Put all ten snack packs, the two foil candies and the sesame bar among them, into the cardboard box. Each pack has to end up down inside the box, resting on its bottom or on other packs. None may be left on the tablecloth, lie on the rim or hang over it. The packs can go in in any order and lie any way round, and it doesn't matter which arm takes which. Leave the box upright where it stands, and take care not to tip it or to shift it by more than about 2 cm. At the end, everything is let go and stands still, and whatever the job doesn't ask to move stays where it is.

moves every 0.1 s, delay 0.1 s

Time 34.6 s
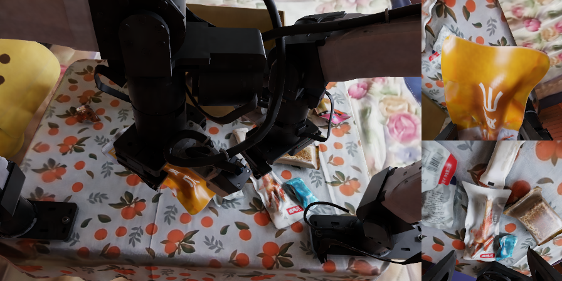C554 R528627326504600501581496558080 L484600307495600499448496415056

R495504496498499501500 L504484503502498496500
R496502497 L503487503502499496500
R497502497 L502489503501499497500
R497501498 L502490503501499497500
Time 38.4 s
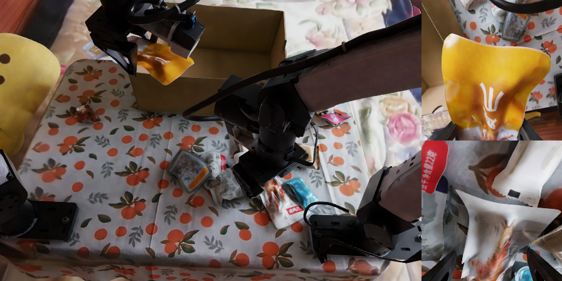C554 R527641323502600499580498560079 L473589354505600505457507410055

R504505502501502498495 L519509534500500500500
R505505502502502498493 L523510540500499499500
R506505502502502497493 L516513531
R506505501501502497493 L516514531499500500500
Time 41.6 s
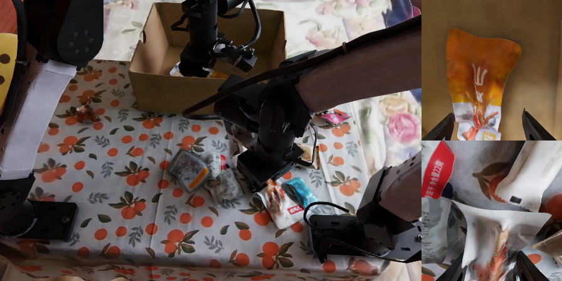C554 R526641324501600501580499560053 L496633388501600503463503407073

R508500500500502496500 L492523496495499503500
R508495500500502496500 L494516496496499502500
R507486500501502497500 L494499496496499502500
R504476502 L494484495496500503500
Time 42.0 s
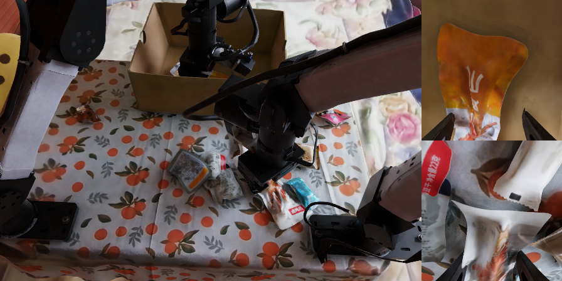C554 R527641323502600500580498560053 L495636389501600502463502407073

R500471505 L496470497497500501500
R498471504502501501500 L502459503
R496472505 L507449507504501495500
R495477506502501503500 L510459507505501494500
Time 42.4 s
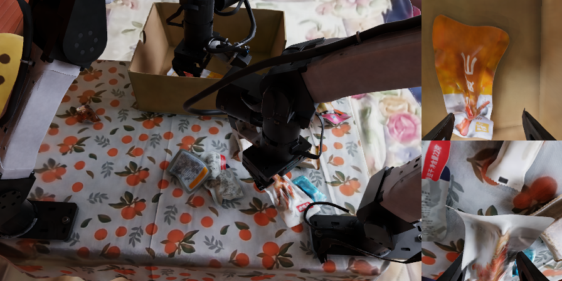C554 R529635323506600499580496560053 L492629386495600496464495407073

R495477507503499503500 L508460505507503493500
R496475507503497503500 L504455501508504492500
R495471508503496504500 L503442500510506490500
R494476509503497504500 L503442500510505490500
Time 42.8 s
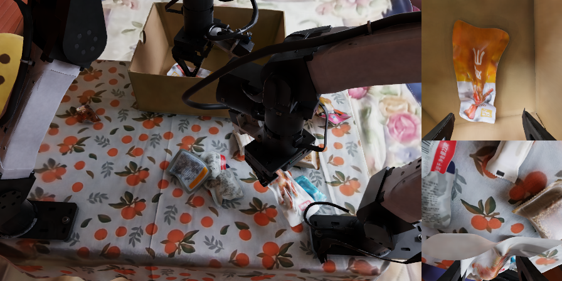C554 R529630322507600498578496562052 L493623387497600499464498407073

R495475509503496504500 L493442492507506493500
R497474509503495504507 L484448484504507496500
R498470510503495504500 L478450480503508497500
R498470512503494505500 L472458476503508497500
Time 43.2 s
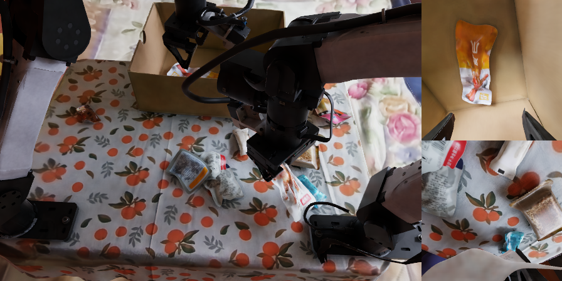C554 R530625323507600498575496566051 L489613384499600500460500408073

R499470512503494504507 L469468473503509497500
R499471512503493504500 L467475471503509497500
R498476510503495504500 L479478481504508496500
R499477511504495505507 L480479480505508495500
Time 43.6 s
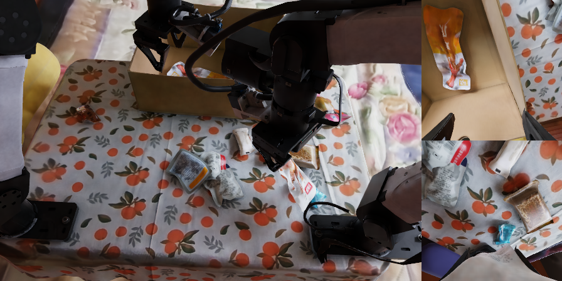C554 R531619324507600498570497571049 L478608376497600498455497411073

R502475511503495504500 L477482477505508495500
R503472512503494504500 L470482471505508495500
R500476511504495504500 L480480480506507494500
R502477511504495504500 L490481476506508494505
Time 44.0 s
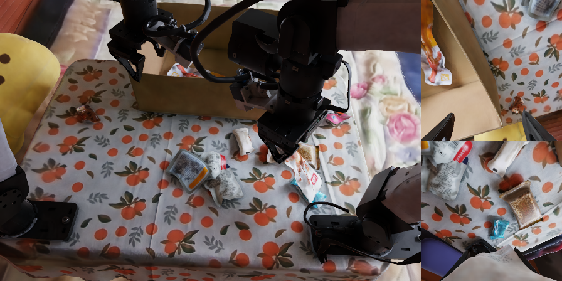C554 R532615326507600498566497575048 L469607368498600499451498413073

R505475512503495504500 L497486468506508495505
R506473513503494504500 L498488459505509496500
R506473514504492504500 L510487458506509495500
R507474513504492504500 L519488461506507495500
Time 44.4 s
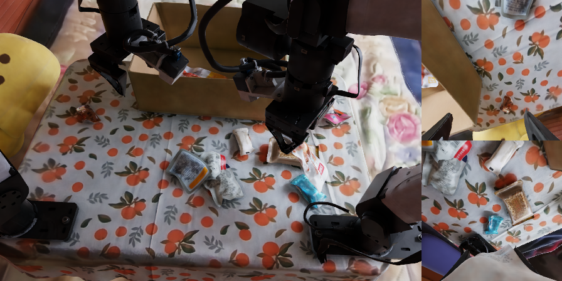C554 R535609328506600497561498579048 L466606356500600501444501417078

R508474514504492504500 L524490462506506495500
R506479511504494503500 L517490474505503496500
R507480512504494503500 L517491476505502496500
R509479512503494503500 L520493474506502495500
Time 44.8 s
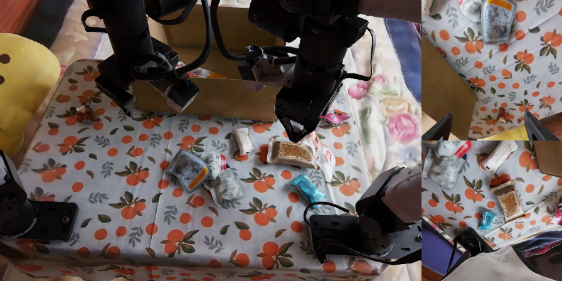C554 R537606330505600498556499583048 L472607346501600502439502421078

R511477514504493503500 L525495466506504495500
R507481511504494503500 L517492475505502496500
R509482511504494503500 L513502483505501496500
R512480513504494502500 L513514488505501495500
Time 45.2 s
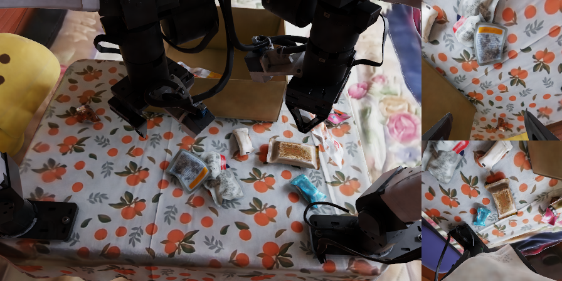C554 R540603332505600498551500586048 L478609337502600504435504424078

R513479514504494503500 L513521486504503496500
R508482511505495503500 L508512489503502497500
R508485509505495502500 L505511495503501498500
R508485509505496502500 L505513499503501498500
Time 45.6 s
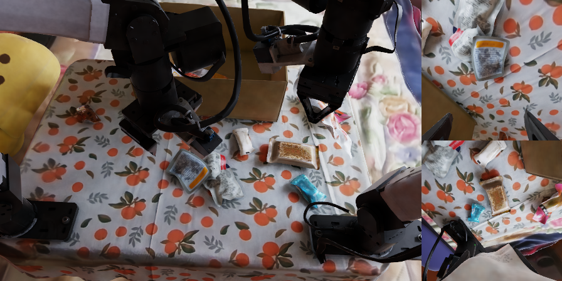C554 R543600335504600498546500589048 L482618334505600506435508425078

R508484509506497503500 L504514499
R508484508506498503500 L503512499
R507485507506498502500 L503509499
R506486507505499502500 L503506499
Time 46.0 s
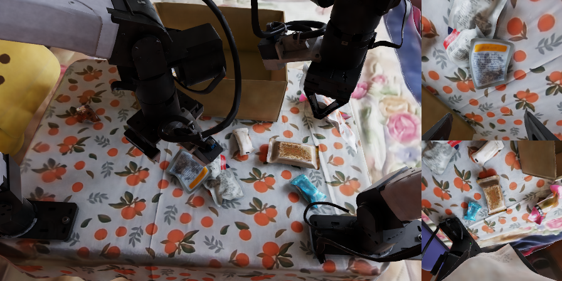C554 R545599337503600500544499590048 L482623334505600507435508425078

R505486506505499502500 L503505499
R505486506505500502500 L504504500
R505486506505500502500 L504504500
R506486506505500502500 L503504500
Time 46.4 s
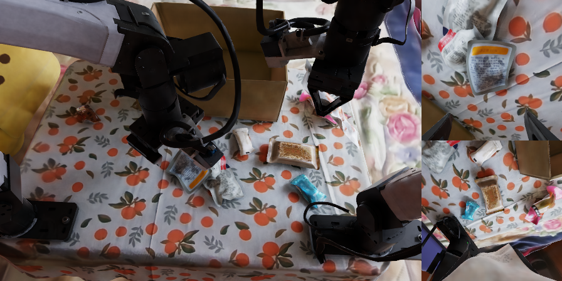C554 R546598338502600500542499591048 L482627334505600507435508425078

R505487505505500502500 L503501500
R504487504505501502500 L503498499
R503488503504501502500 L504496500
R503488503504501501500 L504495500
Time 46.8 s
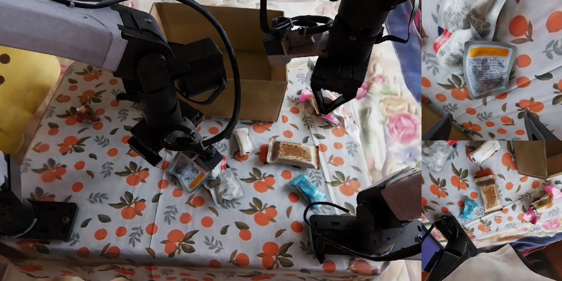C554 R547598338502600501541498591048 L482628334505600507435508425078

R502488503504502501500 L504495500
R502488504504502501500 L504495500
R502491503504502501500 L504495500
R502495502 L503496500
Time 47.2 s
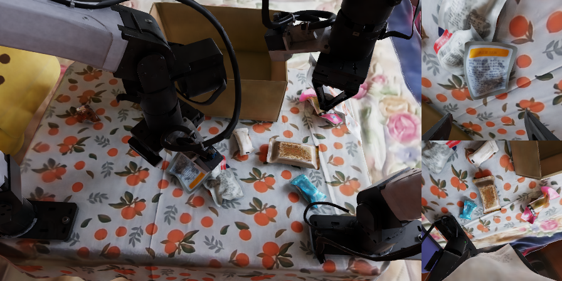C554 R547596339501600503541497591048 L482628334505600507435508425078

R502498501 L503496500
L502496500
L501496500
R500500500500500500507 L501496500
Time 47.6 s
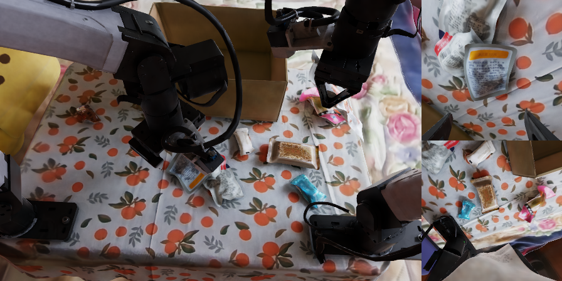C554 R547595339501600505542495591048 L483628334505600507434509425078

L501496500
L501496500
L501497500
hold
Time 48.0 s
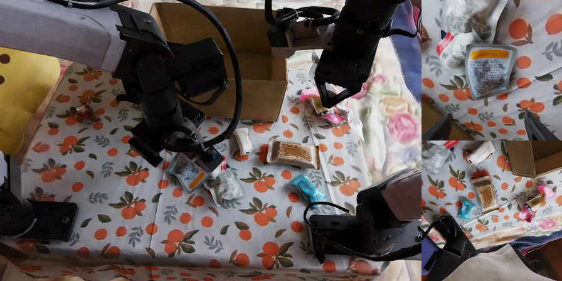C554 R547595339501600505542495591048 L483628334506600508434510425078

hold
hold
R493491511502499501500 L501508500
R487483522504497502500 L501516500
R487485523504497502500 L498519499
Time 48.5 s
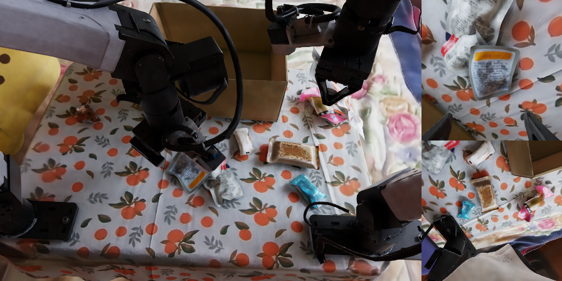C554 R546593341500600507542494591048 L484628334508599509434512426078

R486489524503496501500 L493522497498501504500
R483488528503494501500 L494524498498501504500
R480486532504493501500 L494527498498501505500
R479488534504492500500 L492528498498501506500
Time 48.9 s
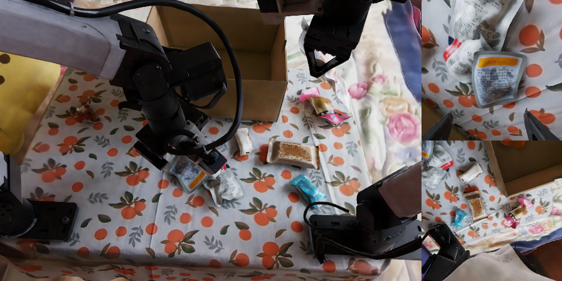C554 R541586351496599513539489591048 L485632335511599510435515426078

R477490535503492500500 L492526498498501506500
R477493535503492499500 L492524499498501505500
R476497535502492499500 L493522498498501505500
R475499534502491499500 L492521498498501506500
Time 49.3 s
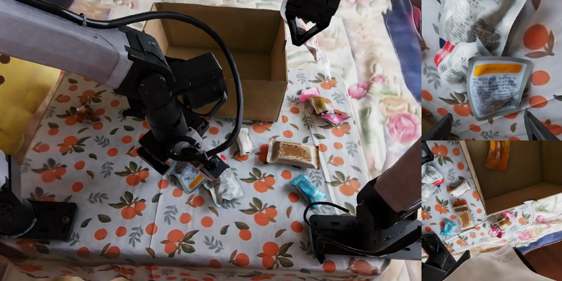C554 R535582362495598518536485592048 L486635335511599510434515426078

R474501534502491498500 L492520499498500506500
R472504533502491498500 L492519499498500505500
R471506533503490498500 L491518498498500505500
R471507533503490498500 L491518498498500505500
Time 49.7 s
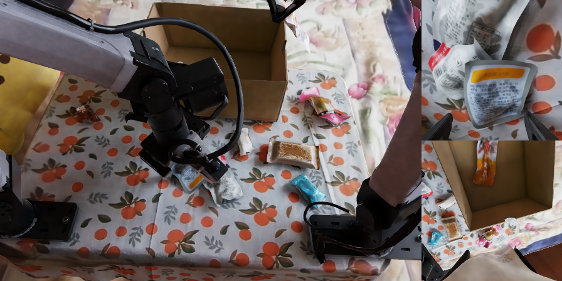C554 R528580375493597522531481593048 L486637335511599510434514426078

R471508534503490499500 L491517498498500505495
R470511535504491499500 L491516498498500506495
R471513534503491499500 L491514498498500506494
R473522531502491498500 L492514498498500505494
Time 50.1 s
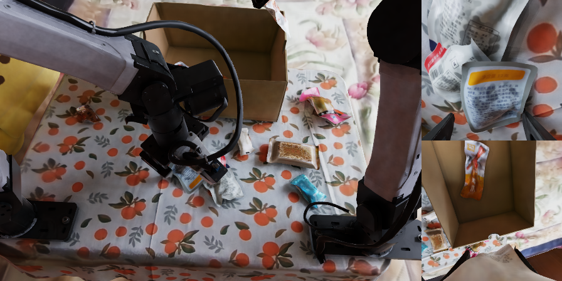C554 R521581387491596526525477594047 L486638335511599510434514426073

R476531528501491497500 L492513498498500505494
R478536525500491496500 L492512498498500505494
R484542518496491495500 L493510499498500504494
R488547511493492493500 L494507499499501503494
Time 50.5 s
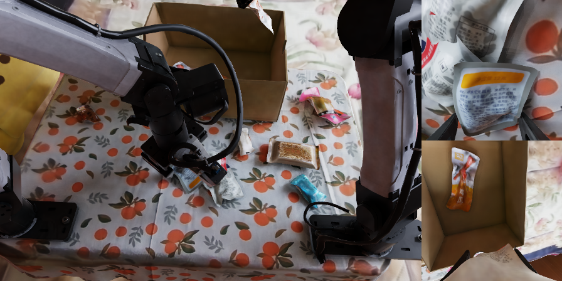C554 R515589397491596527520475595047 L485640335509599509434512426064

R492549508491492492500 L495507499499501503494
R495552506490494492500 L495507499499501502494
R496554505489496492500 L496507500499500502494
R498552503489497493500 L496506499499500502495
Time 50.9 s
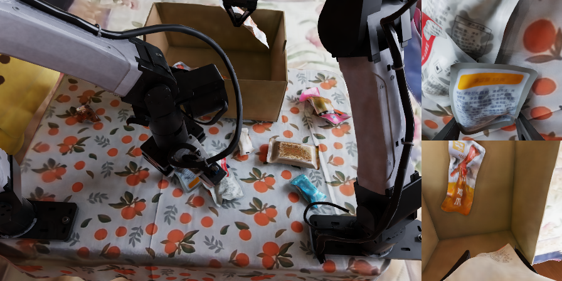C554 R514602400496598518514482597047 L485640334508599508434512426058

R497553503492497495500 L496506499499500502495
R496553503495497497500 L496506499499500502507
R497545498495497497500 L496506499
R497545494494497496500 L496506499
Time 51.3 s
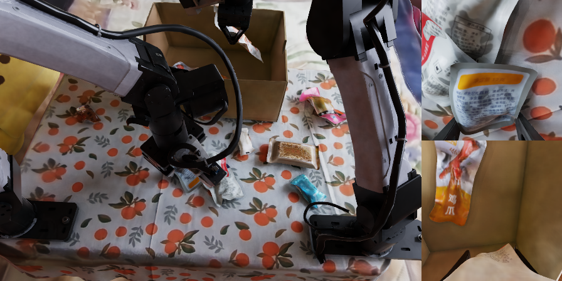C554 R513615402499599514512486598047 L485640334508599508434512426058

R492545496496498497500 L496506499
R490549495495498497500 L496506499
R491549492494498496500 L496506499
R490545490494498496500 L496506499
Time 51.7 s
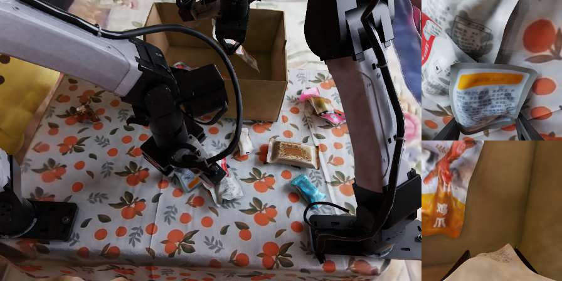C554 R511623404499599514512486598047 L485640334508599508434512426058

R490541489495498497500 L496506499
R493539489495499497507 L496506499
R495538489495499497500 L496506499
R496533488495499497530 L496501498
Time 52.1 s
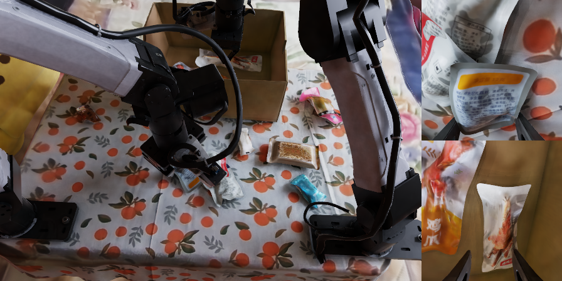C554 R509630404499599514512486598044 L485640334508599508434512426058

R497527488495498497531 L495497498
R497523488495498497515 L495490497
R497522489495498497500 L496482498
R497507489495498497500 L498475499
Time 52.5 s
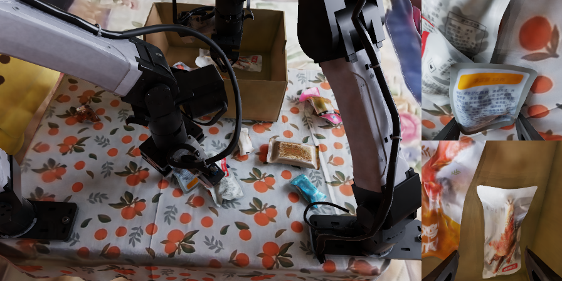C554 R509632404499599514512486598074 L483640334505600507433509426058

R497493489495498497500 L505468502502500496500
R496475493497499498500 L513463505503499493500
R494461500 L515462506504498491500
R495460501 L515464506504498491500
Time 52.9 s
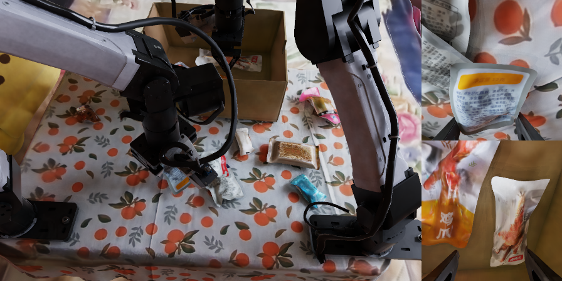C554 R510627401502600508511491599074 L479637332499600505433504426058

R500464495502499502500 L512466505503496492500
R504466492 L512465504503495492500
R509464487501500502500 L512465504503494491500
R516457484502500503500 L512465504503494491500
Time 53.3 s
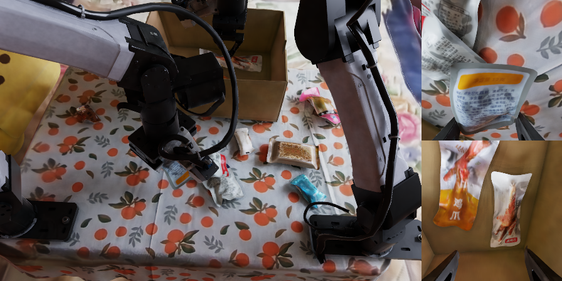C554 R511618399503600507511493599074 L479632332499600505434504425058

R520454481503501503500 L512464504503494491500
R526461475500501502500 L511465504503493492500
R532477472 L511465504503493491500
R534489470497501501500 L510465503503493491500
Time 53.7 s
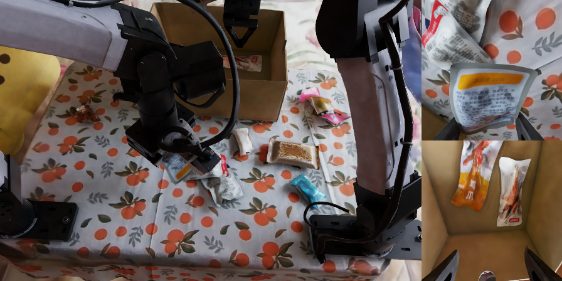C554 R517606393502600509513491599074 L479627332500600506438504422058

R533493469497500501500 L509465503503493491500
R530493468497500502500 L509465504503493491500
R528494467498499503500 L509465504503492491500
R528496466498499503500 L509465504503492492500
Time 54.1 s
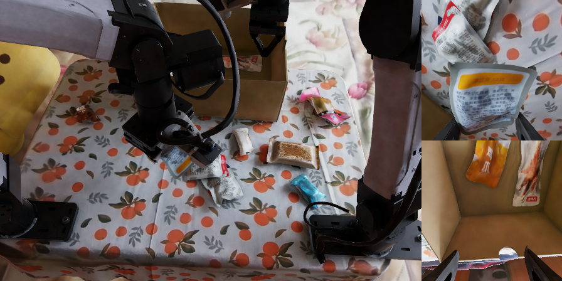C554 R529604382504600505515495599074 L479623332500600506442505419058

R525497464498499503500 L508465504503492492500
R523498462498500503500 L508465504503492491500
R521499461498500503500 L507466504503493491500
R516500459498500503500 L507465504503492491500
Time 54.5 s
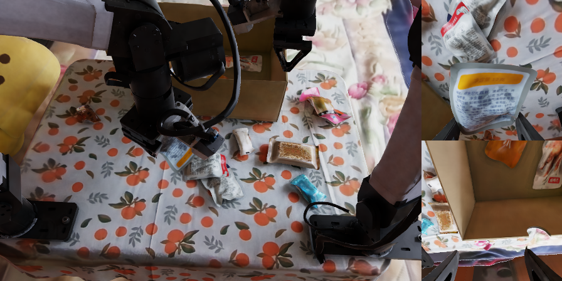C554 R538603370503600503517497599074 L479618332500600506447505415058

R512502458498500503500 L506465504502492491500
R509503457498500502500 L505466504503492491500
R504507457498501502500 L505465504503493491500
R500512456498501502500 L504465505503492492500
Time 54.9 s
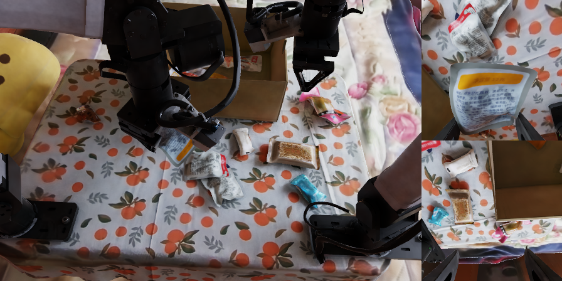C554 R543604356503600501518499598074 L478613332500600506452505413058

R497515456498501503500 L504465505503492491500
R497524463498502503500 L503466506503492491500
R496531470498502502500 L501466507503492492500
R497535474496502501500 L501466507503492492500
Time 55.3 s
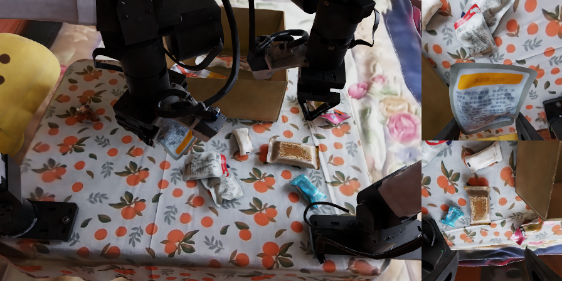C554 R543609345502600501518498598074 L478609332500600506456505411058

R498526480496502501500 L502470506503494491500
R498522486497501502500 L502472506503494491500
R497520491 L501473505503495492500
R498521491 L502473505503495492500
